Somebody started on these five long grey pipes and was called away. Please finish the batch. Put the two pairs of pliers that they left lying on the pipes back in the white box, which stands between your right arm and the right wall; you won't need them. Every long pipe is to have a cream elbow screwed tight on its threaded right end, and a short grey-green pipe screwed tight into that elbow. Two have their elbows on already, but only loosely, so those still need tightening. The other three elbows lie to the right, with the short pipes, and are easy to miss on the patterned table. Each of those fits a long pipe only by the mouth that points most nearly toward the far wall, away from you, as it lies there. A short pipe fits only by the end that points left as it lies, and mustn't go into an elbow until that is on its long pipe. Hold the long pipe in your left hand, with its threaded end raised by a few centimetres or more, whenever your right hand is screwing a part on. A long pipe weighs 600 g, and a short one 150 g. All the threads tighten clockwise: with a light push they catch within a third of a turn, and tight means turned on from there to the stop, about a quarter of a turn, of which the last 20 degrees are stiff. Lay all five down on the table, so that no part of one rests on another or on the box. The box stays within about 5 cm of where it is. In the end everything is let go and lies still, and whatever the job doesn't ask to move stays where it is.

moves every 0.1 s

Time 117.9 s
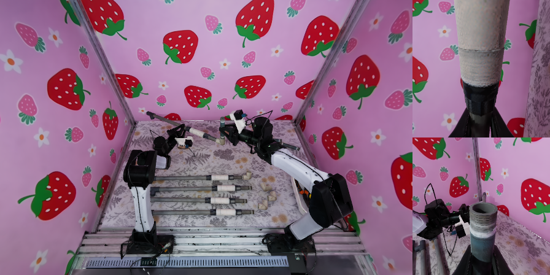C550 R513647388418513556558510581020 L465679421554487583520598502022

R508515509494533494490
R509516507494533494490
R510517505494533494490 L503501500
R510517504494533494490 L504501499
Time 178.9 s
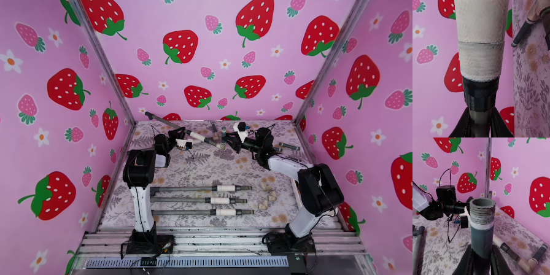C550 R516663387412504547547501588020 L464689424554503584503600495021

R503508508496532500490 L499494500
R504508507496532500490 L500494500
R504509506496532500490 L501494500
R505509505496532500490 L501494500
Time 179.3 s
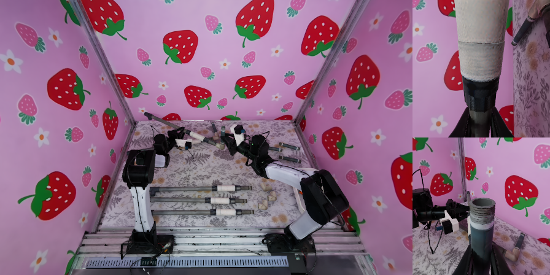C550 R516663389429504570570500571020 L463689424553503585503600494021

R506509504496532500490 L500494500
R507509503496532500490 L501494499
R507509502496532500490 L502495499
R508509501496532500490 L502495499
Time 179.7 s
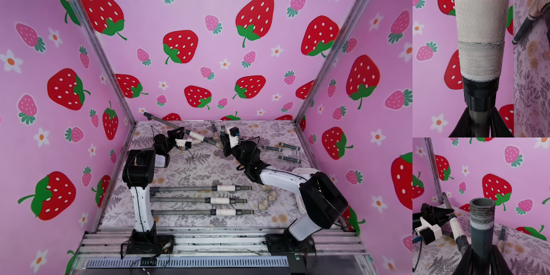C550 R516663389449505586586499551020 L463689424553503585503600495022

R508509501497531501490 L502495499
R508509502497532501490 L501495500
R507509503497532500490 L500497500
R507509503497532500490 L500497500
